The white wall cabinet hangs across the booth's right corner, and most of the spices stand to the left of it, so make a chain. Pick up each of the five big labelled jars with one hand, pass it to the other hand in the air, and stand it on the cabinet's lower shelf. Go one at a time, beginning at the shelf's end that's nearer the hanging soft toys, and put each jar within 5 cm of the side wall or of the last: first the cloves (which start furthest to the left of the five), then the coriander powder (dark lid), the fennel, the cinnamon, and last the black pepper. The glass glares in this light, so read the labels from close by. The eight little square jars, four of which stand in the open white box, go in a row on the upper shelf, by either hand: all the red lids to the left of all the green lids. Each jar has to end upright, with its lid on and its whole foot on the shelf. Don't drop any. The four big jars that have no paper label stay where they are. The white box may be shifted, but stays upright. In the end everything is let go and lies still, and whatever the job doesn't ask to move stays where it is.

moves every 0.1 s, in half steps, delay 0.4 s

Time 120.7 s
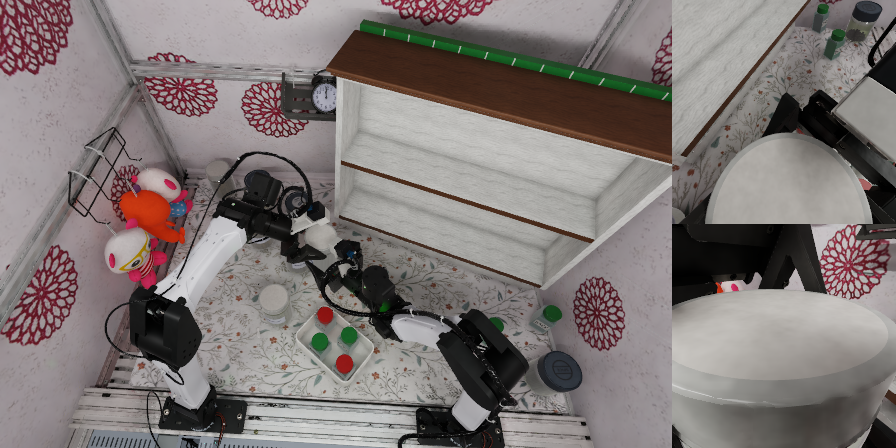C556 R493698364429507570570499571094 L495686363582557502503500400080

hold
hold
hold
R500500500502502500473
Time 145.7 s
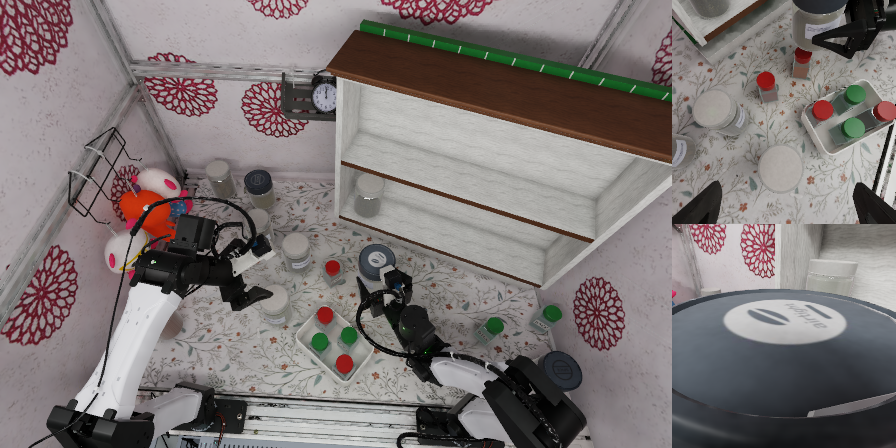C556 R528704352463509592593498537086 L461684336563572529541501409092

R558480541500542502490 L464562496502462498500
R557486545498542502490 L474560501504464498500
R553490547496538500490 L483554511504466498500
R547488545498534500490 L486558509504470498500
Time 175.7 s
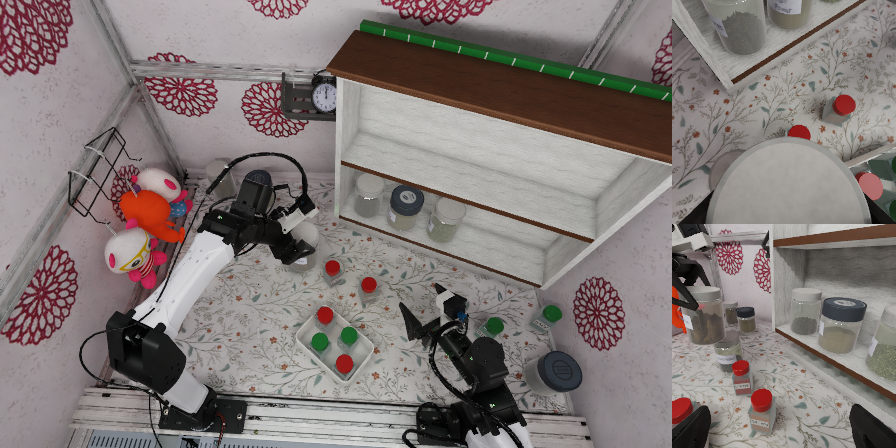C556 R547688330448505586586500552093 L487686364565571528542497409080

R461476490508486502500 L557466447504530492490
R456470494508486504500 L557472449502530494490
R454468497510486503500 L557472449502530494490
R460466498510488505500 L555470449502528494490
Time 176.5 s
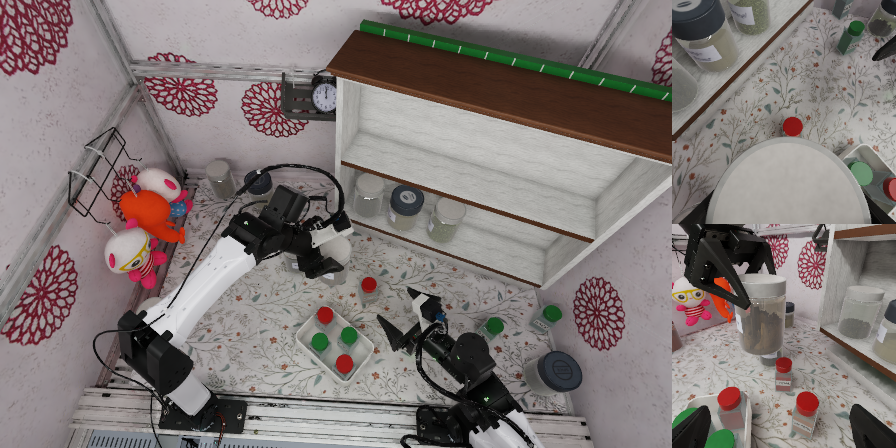C556 R533689326432510573573501568093 L506681351571569513518500402080

R486480507508498506500 L524472471502518492490
R486476503508498506500 L522474471502516492490
R486474501508498506500 L519476473502516492490
R488476503508498506500 L519476475502514494490
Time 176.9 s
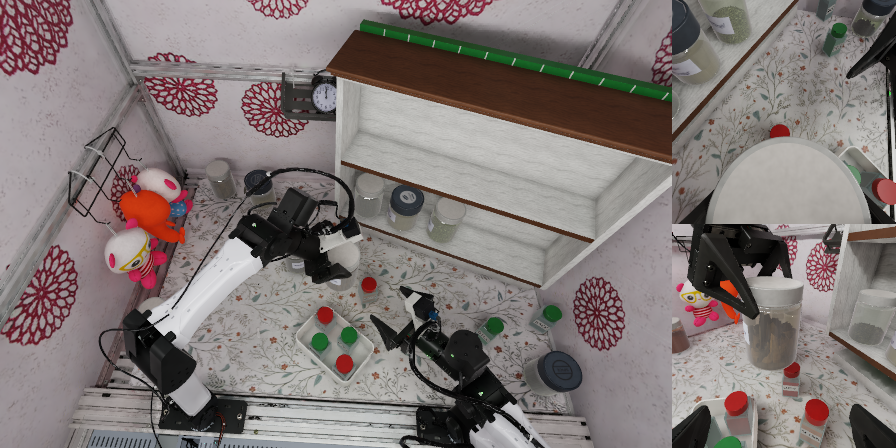C556 R530689326430509571571501570093 L509680348571569509513500401080

R488478505508500506500 L521474475502514492490
R492476504508500506500 L517476477502514492490
R494474500508500508500 L509478481502512492490
R498472500510502507500 L505478488500510494490
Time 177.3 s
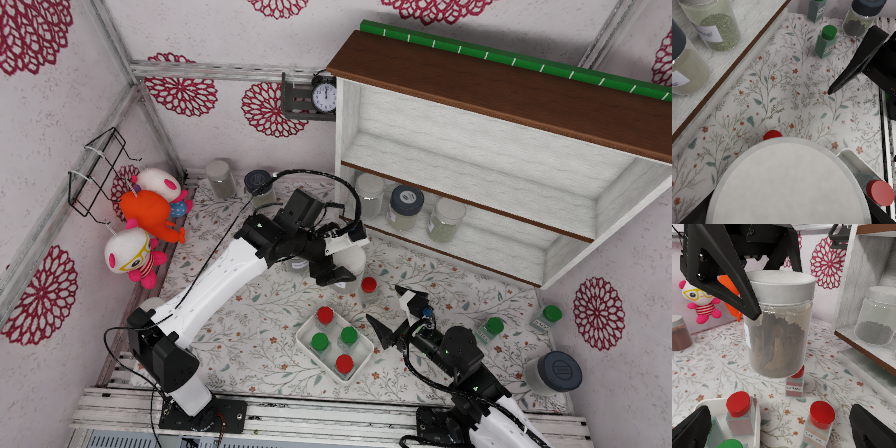C556 R527690327429510569570501572093 L512679345572569506509500400080

R500472500510502507500 L505478488500508492490
R500474500508502506500 L505478488502508492490
R500478500508502506500 L505480486502508492490
R500480498506502504500 L503480488502508494490
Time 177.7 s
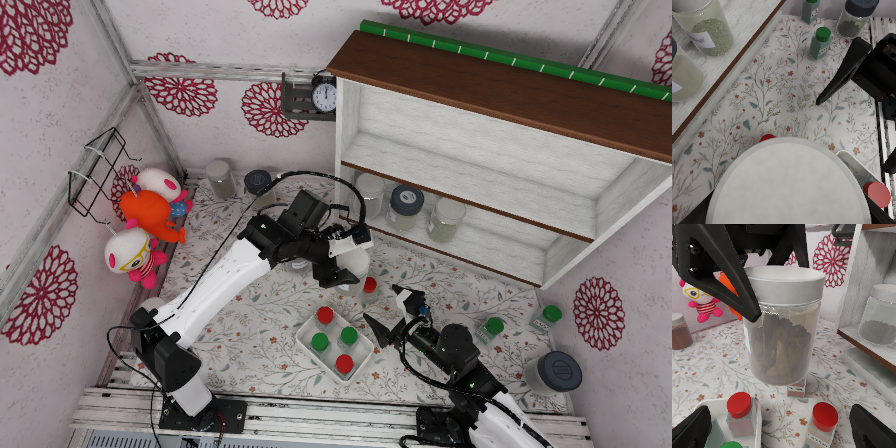C556 R526690328428510569569501572093 L513679344572569505507500400080

R500484498506500504500 L502482492502506494490
R502488500 L500484494
R502494500 L500488496
L500490496
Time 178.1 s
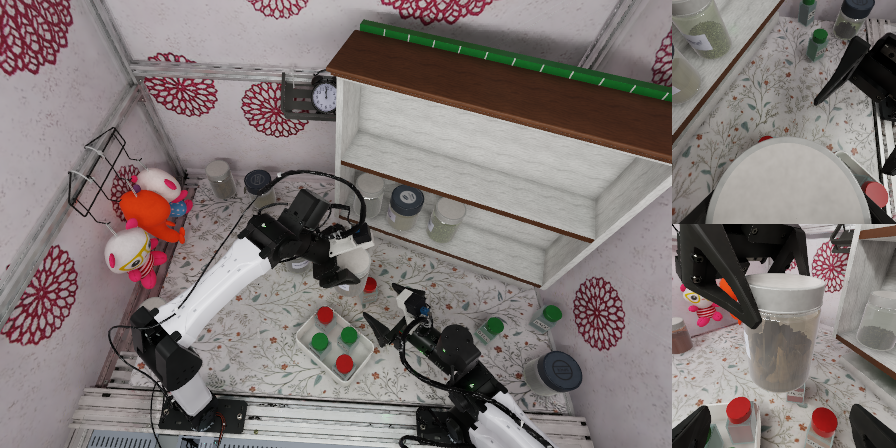C556 R526688328428507570570500572093 L514678343573568503504499400080

L498492498
L498492500
L498492500
L498494500
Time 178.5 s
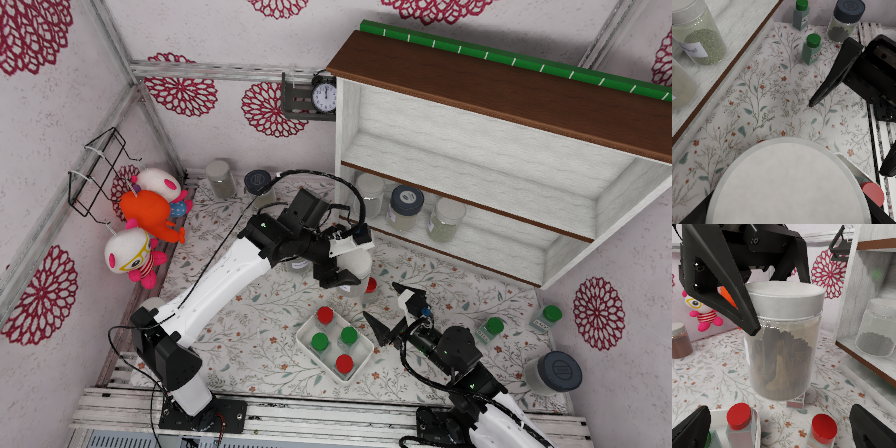C556 R526686327428505570570500572093 L514677343574567501503499400080

L498494498
hold
hold
hold
L500504502
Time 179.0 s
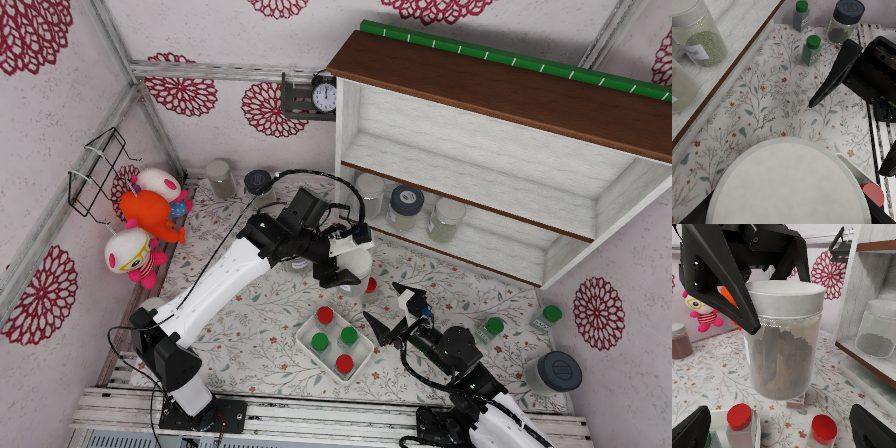C556 R526686327428505570570500572093 L514676343575567502503500400080

L500504502
L500504502
L500504502
L500504502
L500504502
R491504511
R481504521498502500500
R462504538
R453496549
R457480547504504504500
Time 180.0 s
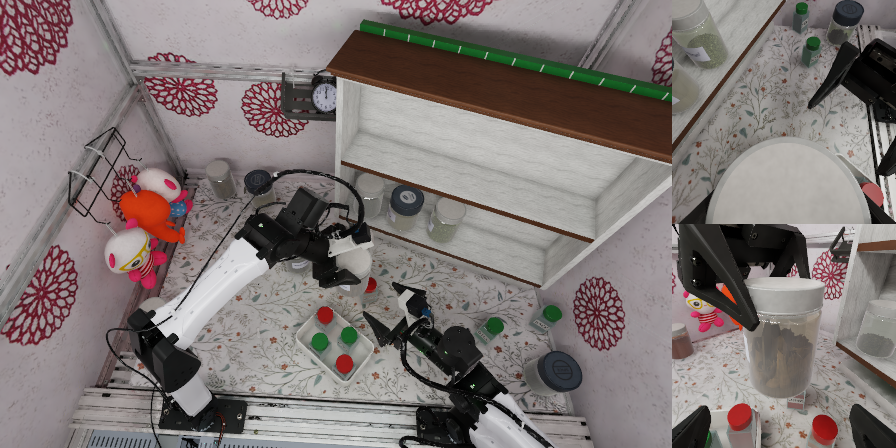C556 R526686327428505569569500572093 L514676342575566502503500400080

R464468542508504508500
R472464534511504509500
R476466529511504509500
R477476525508504508500
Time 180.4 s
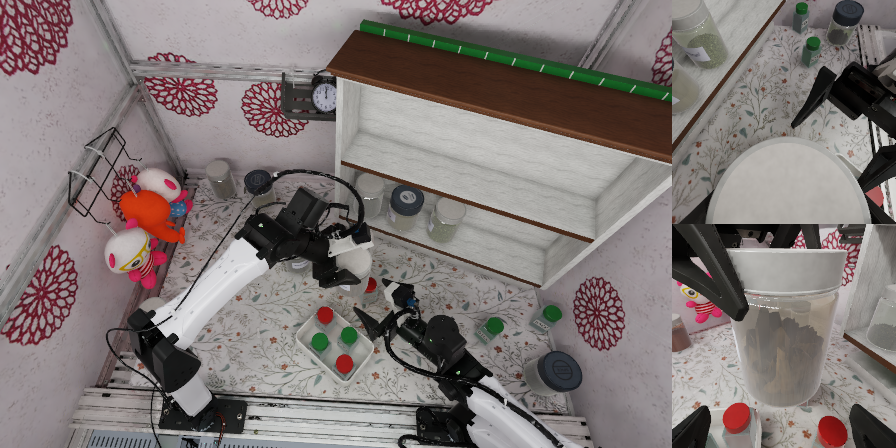C556 R519693334428514568569501573093 L514676342575566502503500400080

R481480521506504506500
R487480517504504506500
R489480515504504506500
R489484515504504504500
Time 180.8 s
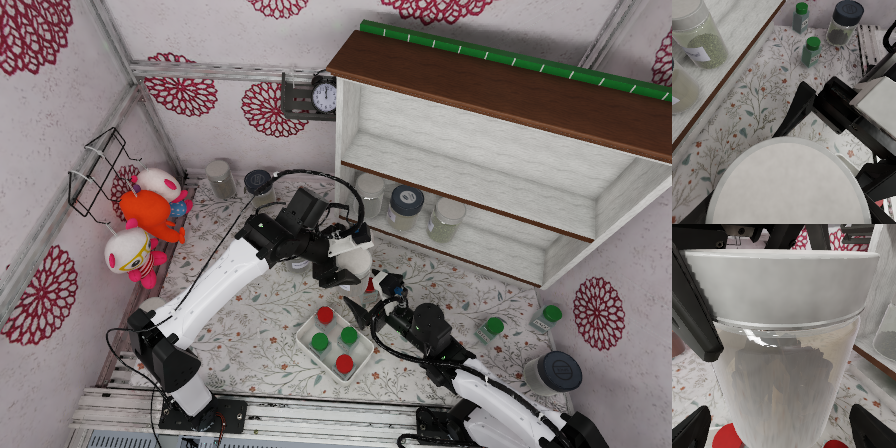C556 R515691339428511569569500572093 L514676342575566502503500400080

R487488517
R485490517
R489488515
R492488508
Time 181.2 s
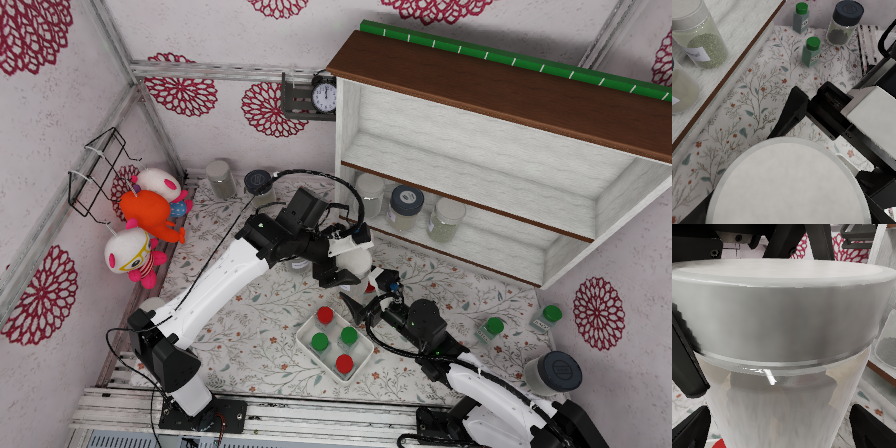C556 R513690340428509569569500572093 L514676342575566502503500400080

R496490506
R498490504
R498492504
R498492504
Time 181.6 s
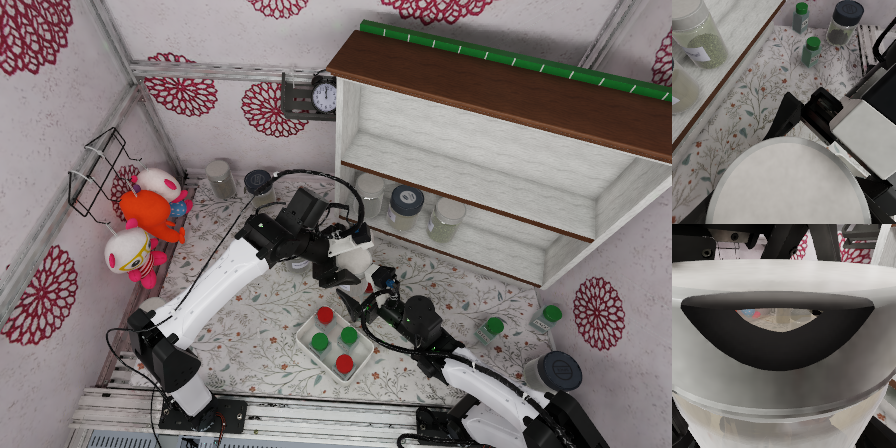C556 R512690342428510569569500572093 L514676342575566502503500400080

R498494504
R498494504
hold
hold
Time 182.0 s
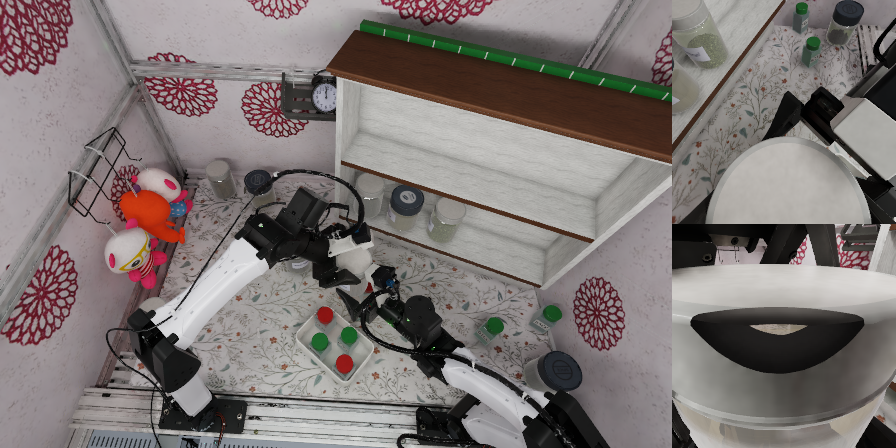C556 R512690342428509569570500572093 L514676343575566502503500400080

hold
hold
hold
hold
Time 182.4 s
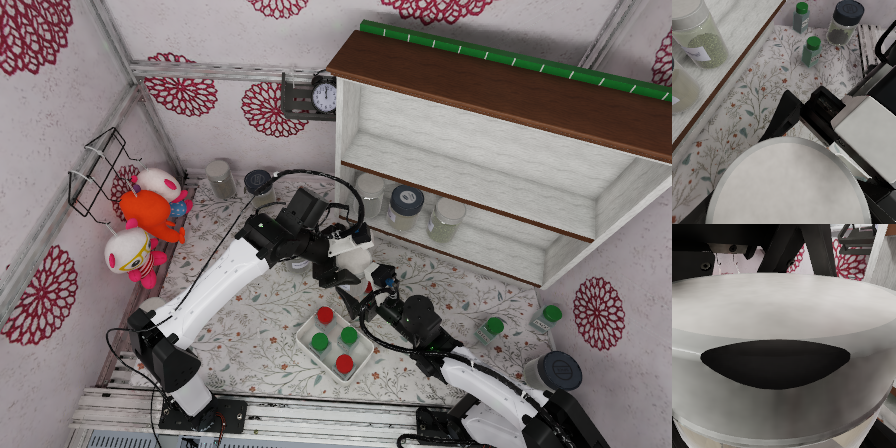C556 R511689343429508570570500571093 L514676343575567502503500400080

R500502500498500500473
R500502500500500500473
R500502500500500500485
R502502502500500500487
R502502502500500500487
R502502500500500500487
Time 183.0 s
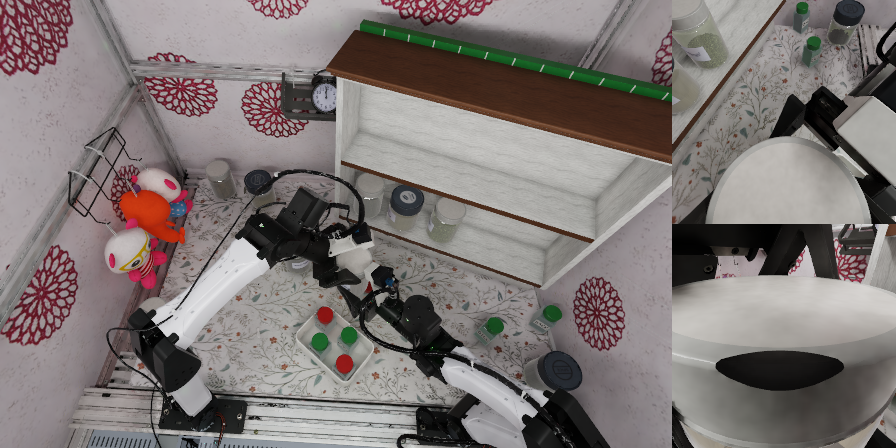C556 R511689343429508570570500571080 L514676343575566502503500400080

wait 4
L500500498500500500514
L498500498500500500514
L498500498500500500511
hold
hold
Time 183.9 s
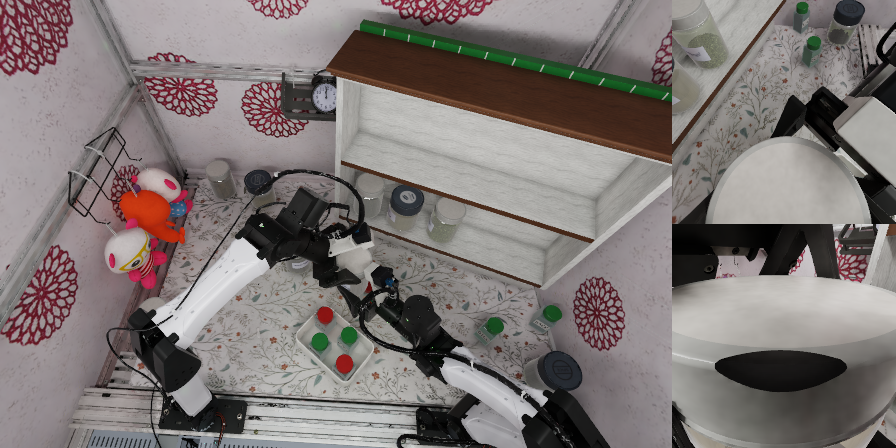C556 R511689343429508570570500571080 L514676343575567502503501400087

hold
L482484503500498500500
L464470506502496498500
L444450503
L430430498
R522516501498506498490 L423434486502498498500
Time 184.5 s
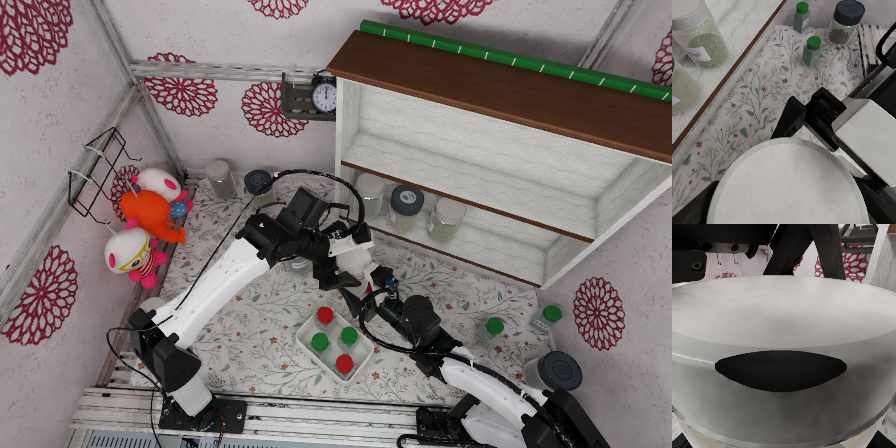C556 R511689343429508570570500571080 L514676343575567502503500400092

R546536499494514494490 L421454482500496500500
R552540499492516492490 L435480476494496504500
R568522504496522496490 L435496486496490504500
R581508509500528498490 L430508496498482504500
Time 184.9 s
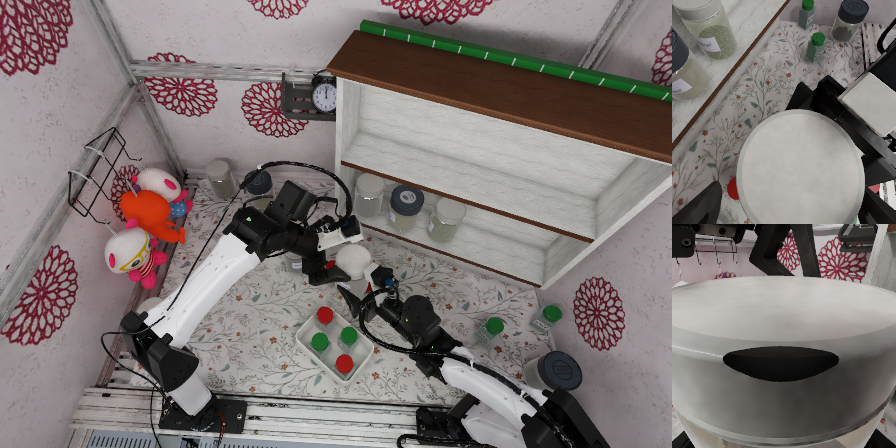C556 R511690342429509570570500571080 L505670345574567506507500400092

R585504511500532500490 L426510504500478502500
R589504511500534500490 L430514510504474500500
R591510511500534498490 L439520517504472500500
R597514511498536498490 L445528523504472500500
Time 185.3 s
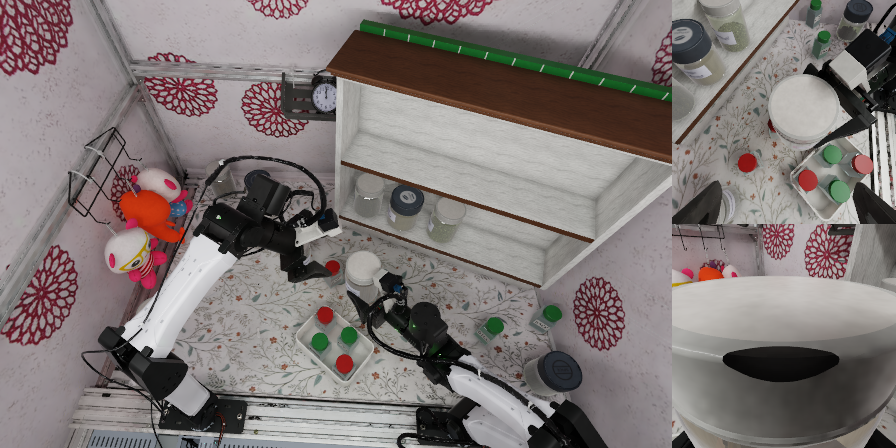C556 R521695341435512575576501565080 L495668344573568509513500401092

R597514509498538498490 L450534533504468500500
R597514507496538498490 L452540539504468498500
R592514505496536498490 L456538539506468498500
R596516503496538498490 L460540544506466498500
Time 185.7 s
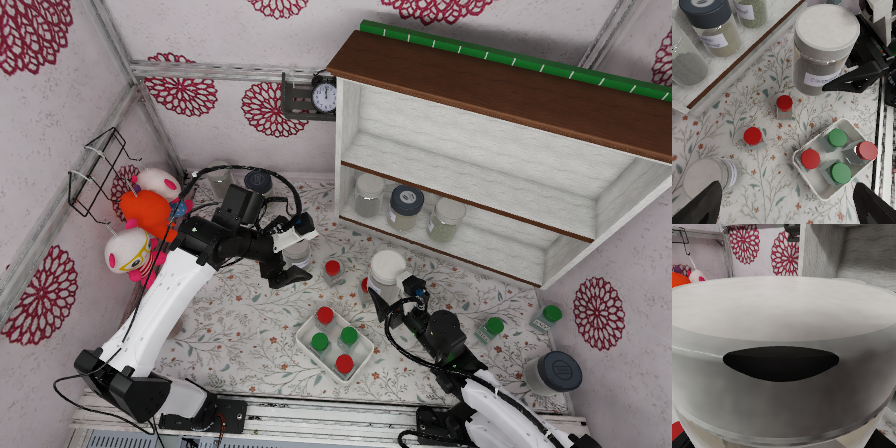C556 R535695342448510585586500552080 L484672344570569518525499403092

R596518501494538498490 L463540548508464498500
R588518499494534498490 L467538546508466498500
R588516497494536498490 L467540550508464498500
R590516495494536498490 L467542554510462497500
